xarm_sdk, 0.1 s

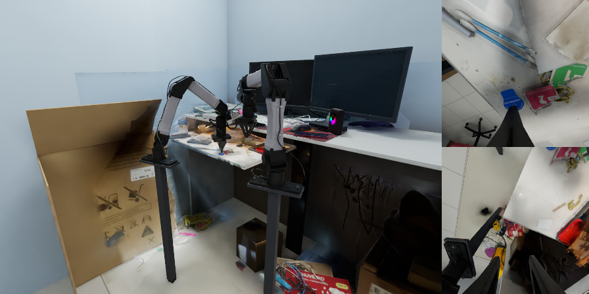R 199 -106 158, -1 2 -100, 100 10 0, 42. L 262 81 24, -1 1 -100, 68 -74 -1, 0. Camera -828 -527 450, 83 46 -31, 48 -88 -2
right.set_servo_cartesian([198.9, -105.6, 157.6, -179.8, -1.3, 95.6])
right.set_gripper_position(386)
left.set_servo_cartesian([262.2, 81.0, 24.2, -179.4, 0.1, 42.5])
left.set_gripper_position(0)

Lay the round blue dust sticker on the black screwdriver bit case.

right.set_servo_cartesian([198.8, -105.6, 157.8, -179.8, -1.3, 95.7])
right.set_gripper_position(389)
left.set_servo_cartesian([262.2, 81.0, 24.2, -179.4, 0.1, 42.2])
